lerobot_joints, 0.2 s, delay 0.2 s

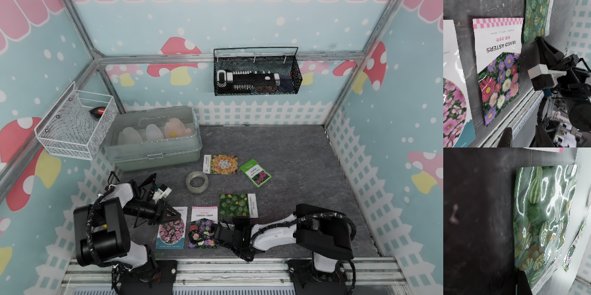R joints 77 104 44 -15 46 -20, 189 -34 12, 74 0 -67, 67 1 74, 2. L joints 17 86 40 -74 54 31, 168 215 99, -2 -85 -52, 5 -52 85, 20. Camera -119 43 881, 63 0 -78, 0 -100 0
{"right_j1.pos": 77.2, "right_j2.pos": 104.2, "right_j3.pos": 44.3, "right_j4.pos": -15.2, "right_j5.pos": 46.0, "right_j6.pos": -20.3, "right_grip.pos": 2, "left_j1.pos": 17.1, "left_j2.pos": 85.7, "left_j3.pos": 40.3, "left_j4.pos": -73.8, "left_j5.pos": 53.7, "left_j6.pos": 31.2, "left_grip.pos": 21}

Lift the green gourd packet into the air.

{"right_j1.pos": 77.1, "right_j2.pos": 97.1, "right_j3.pos": 48.8, "right_j4.pos": -27.0, "right_j5.pos": 46.1, "right_j6.pos": -20.7, "right_grip.pos": 0, "left_j1.pos": 17.1, "left_j2.pos": 85.7, "left_j3.pos": 40.3, "left_j4.pos": -73.8, "left_j5.pos": 53.7, "left_j6.pos": 31.2, "left_grip.pos": 21}
